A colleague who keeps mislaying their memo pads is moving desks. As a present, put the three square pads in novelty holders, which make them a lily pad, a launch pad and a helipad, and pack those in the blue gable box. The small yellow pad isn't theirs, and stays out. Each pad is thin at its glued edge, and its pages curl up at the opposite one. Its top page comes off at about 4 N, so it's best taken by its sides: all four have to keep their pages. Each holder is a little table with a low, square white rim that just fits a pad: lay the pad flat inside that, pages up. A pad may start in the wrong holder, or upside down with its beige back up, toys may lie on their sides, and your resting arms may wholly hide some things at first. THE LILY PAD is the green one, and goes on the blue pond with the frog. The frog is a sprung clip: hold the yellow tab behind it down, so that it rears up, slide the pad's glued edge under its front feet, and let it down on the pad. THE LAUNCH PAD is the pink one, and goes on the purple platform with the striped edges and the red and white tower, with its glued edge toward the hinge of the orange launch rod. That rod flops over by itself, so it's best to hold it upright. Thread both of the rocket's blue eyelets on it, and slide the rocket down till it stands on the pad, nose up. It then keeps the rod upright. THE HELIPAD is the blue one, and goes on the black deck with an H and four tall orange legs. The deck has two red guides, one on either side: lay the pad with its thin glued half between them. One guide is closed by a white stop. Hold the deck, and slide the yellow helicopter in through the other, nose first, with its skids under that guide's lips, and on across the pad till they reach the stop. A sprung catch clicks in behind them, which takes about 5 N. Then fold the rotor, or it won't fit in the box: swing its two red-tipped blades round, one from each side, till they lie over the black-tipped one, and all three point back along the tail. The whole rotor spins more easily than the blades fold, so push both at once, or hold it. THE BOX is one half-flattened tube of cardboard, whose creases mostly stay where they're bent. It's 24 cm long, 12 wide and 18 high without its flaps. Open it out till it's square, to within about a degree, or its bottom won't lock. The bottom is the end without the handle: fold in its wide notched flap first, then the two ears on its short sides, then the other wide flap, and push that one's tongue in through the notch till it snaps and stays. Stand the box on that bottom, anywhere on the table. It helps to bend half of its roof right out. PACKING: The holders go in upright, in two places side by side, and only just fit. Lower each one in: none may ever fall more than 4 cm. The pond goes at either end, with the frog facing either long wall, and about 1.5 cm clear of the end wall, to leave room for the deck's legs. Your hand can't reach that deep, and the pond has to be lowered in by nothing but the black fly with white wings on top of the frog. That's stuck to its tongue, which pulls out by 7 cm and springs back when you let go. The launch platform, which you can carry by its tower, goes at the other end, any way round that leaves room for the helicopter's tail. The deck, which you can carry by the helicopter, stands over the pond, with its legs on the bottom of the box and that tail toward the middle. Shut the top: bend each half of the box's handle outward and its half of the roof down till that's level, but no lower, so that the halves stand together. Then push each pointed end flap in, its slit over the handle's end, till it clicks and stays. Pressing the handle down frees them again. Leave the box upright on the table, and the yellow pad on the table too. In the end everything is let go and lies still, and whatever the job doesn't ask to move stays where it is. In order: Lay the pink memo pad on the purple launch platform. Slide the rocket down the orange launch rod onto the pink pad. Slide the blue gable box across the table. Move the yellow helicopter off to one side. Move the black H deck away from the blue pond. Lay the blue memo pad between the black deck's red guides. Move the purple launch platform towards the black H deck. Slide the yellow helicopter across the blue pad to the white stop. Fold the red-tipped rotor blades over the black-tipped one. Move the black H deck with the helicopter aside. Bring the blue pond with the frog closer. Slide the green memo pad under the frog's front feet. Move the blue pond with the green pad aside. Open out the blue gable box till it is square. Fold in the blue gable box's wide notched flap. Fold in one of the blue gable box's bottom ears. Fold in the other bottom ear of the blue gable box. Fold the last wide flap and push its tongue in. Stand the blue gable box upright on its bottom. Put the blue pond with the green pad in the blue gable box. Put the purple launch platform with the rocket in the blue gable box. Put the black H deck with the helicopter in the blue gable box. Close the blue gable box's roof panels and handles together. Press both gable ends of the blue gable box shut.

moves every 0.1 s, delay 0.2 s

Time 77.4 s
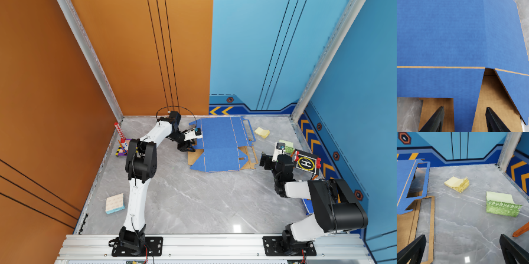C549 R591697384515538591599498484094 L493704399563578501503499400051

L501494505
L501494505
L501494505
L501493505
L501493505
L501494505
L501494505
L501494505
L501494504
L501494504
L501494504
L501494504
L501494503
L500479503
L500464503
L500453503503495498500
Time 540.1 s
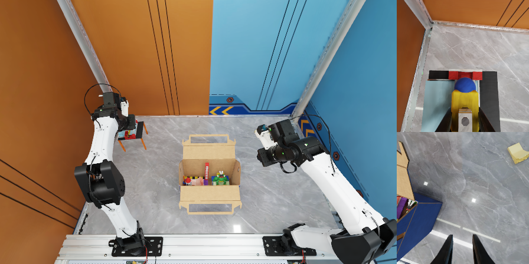C549 R561661356484587547594499534026 L415661402496581558600499507028

L523433463508513499500
L525430459510514499500
L528435453510515499500
L530442451510516498500
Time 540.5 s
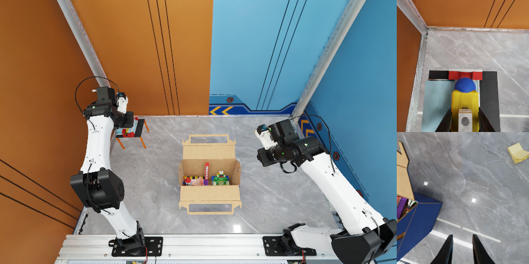C549 R561661356484587547594499534026 L420648396503580561600498498028

L532448449510517498500
L533453448510518498500
L532458450510518498500
L531462452510518498500
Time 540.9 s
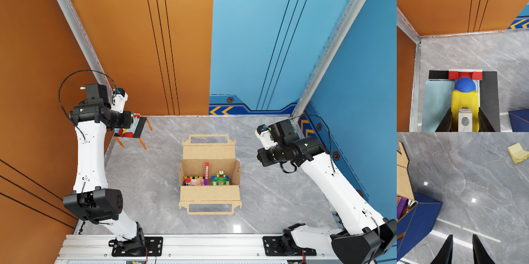C549 R561661356484587547594499534026 L427634383513575565599497484028

L527469459509515498500
L527473460509515498500
L527475459509515498500
L525479461508514497500
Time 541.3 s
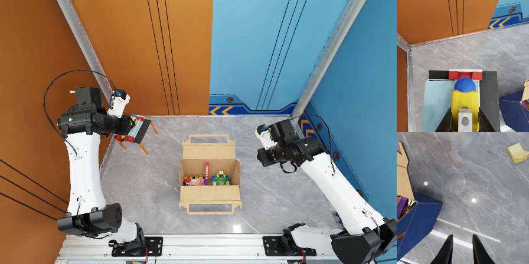C549 R561661356484587547594499534026 L435626371523571567595498469028

L527480459508515497500
L528481458508516497500
L526484462507515497500
L530484462507516497500
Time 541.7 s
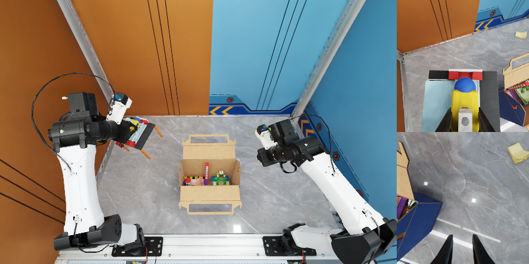C549 R561661356484587547594499534026 L441621361532566567591499458028

L535484462507517497500
L534486466506516497500
L540488471505517497500
L544489476505516497500
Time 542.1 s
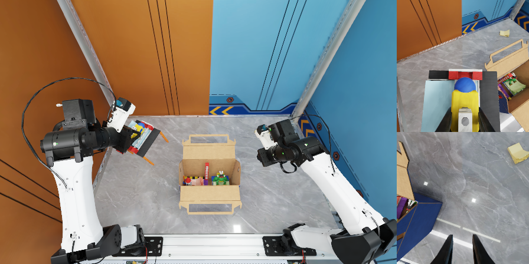C549 R561661356484587547594499534026 L448617351542563566584500446028

L541491481504514497500
L539491488504511497500
L538490494504508498500
L535490498505507498500
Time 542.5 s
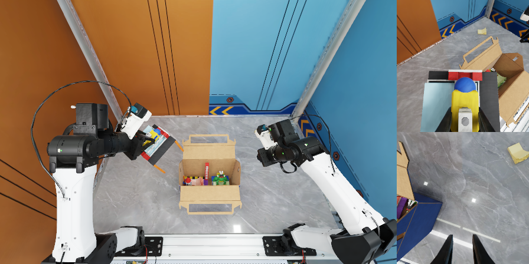C549 R561661356484587547594499534026 L462616344555562557572500431028

L534490502504506497500
L535491505504506497500
L533491506504505497500
L537492504504509497500
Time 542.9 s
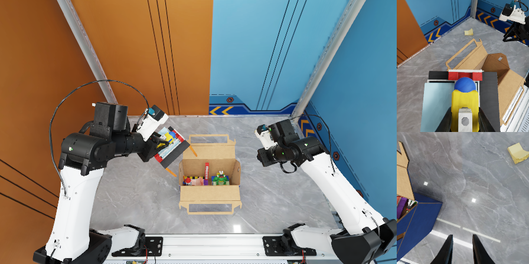C549 R561661356484587547594499534026 L474616342561562549563500422028

L538492504505511497500
L533491502505510497500
L531492502505512497500
L529491500506514498500
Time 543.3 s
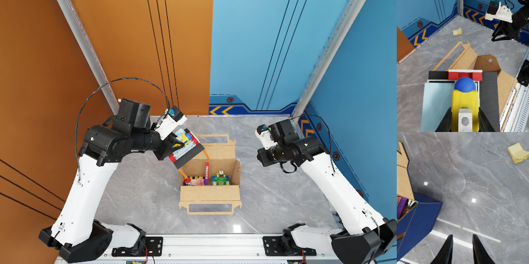C549 R561661356484587547594499534026 L487619342566564540553498415028

L530492498506518498500
L531494496506520498500
L527496494505519498500
L524495492504518497500
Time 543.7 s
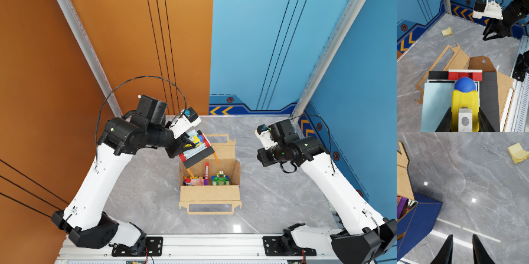C549 R561661356484587547594499534026 L496622344568567530542499409028

L520492491504516497500
L518492490503515497500
L517493489503514497500
L516494489502514497500
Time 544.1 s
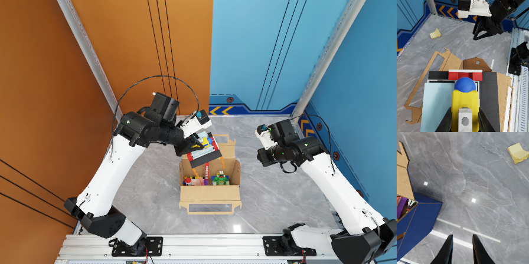C549 R561661356484587547594499534026 L502625345570568520528500404028

L516495489501513498500
L516494490501513498500
L516495490501512497500
L515496489501511497500
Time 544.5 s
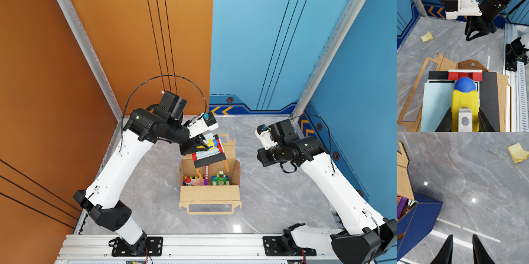C549 R561661356484587547594499534026 L507627345571569513518500402028

L515495489501510497500
L516494489501510497500
L512492491501507497500
L511493491501506497500
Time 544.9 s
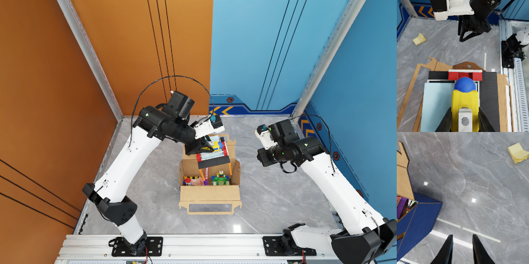C549 R561661356484587547594499534026 L512630344571570507509500400028

L510492490501506497500
L510491491501506496500
L510492492501506497500
L510493493500505497500
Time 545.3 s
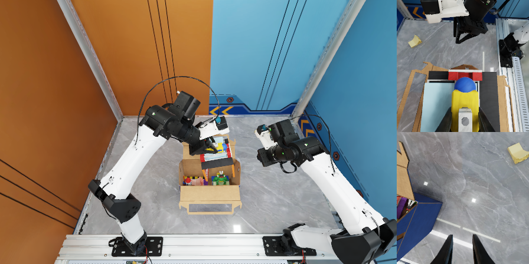C549 R561661356484587547594499534026 L515631344570571504505500400028

L511493492500506497500
L509493491500505497500
L506491491501504496500
L503489491501503496500
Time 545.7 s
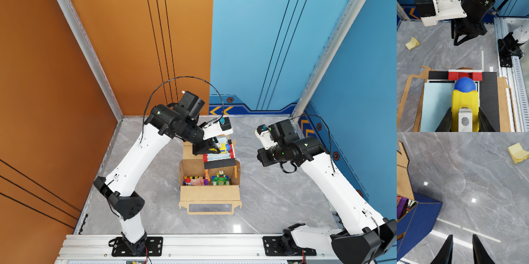C549 R561661356484587547594499534026 L517632344570572502502500400028

L502489492501503496500
L502489492501503496500
L502489492501503496500
L502489492501503496500
L502489492501503496500
L502489492500503496500
L502489493500502496500
L501490494501502497500
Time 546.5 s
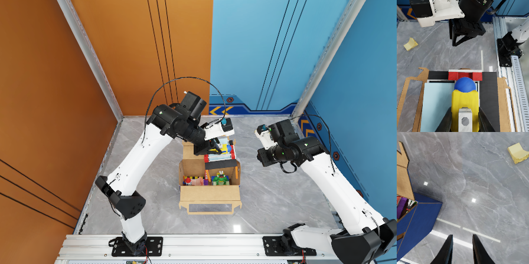C549 R561661356484587547594499534026 L518632343570572501501500400028

L500493495
L500493495
L500494496
L500494496
L500494496
L500494496
L500494496
L500494496
L500495496
L500495496
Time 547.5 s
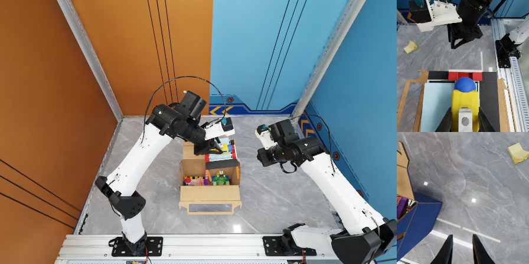C549 R561661356484587547594499534026 L519631343571570500499501400028

L499496497
L499496497
L499496497
L500496497
L499496497
L499496497
L499496497
L499496498
L499496498
L499496498
L499497498
L499497498
L499497498
L499497498
L499497498
L499497498
L499497498
L499497498
L499497499
L499497498
L500500499
L500503500
L501506500499500499500
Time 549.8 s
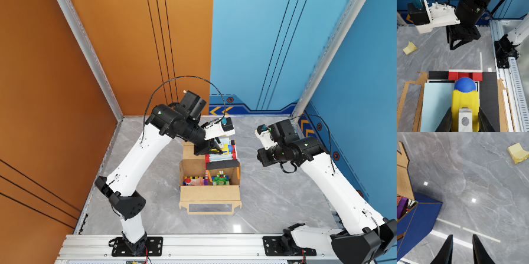C549 R561661356484587547594499534026 L519630342572570499498501400028

L501507501
L502505501
L502504502
L501500502
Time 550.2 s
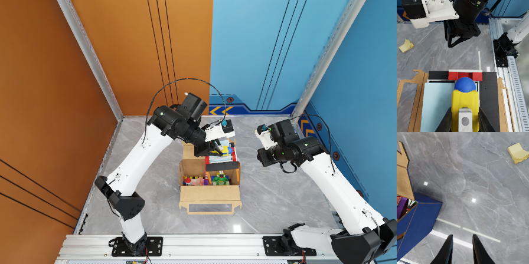C549 R561661356484587547594499534026 L519633342571571498498498400028

L501497502502499498500
L500496501
L500496501
L500496501
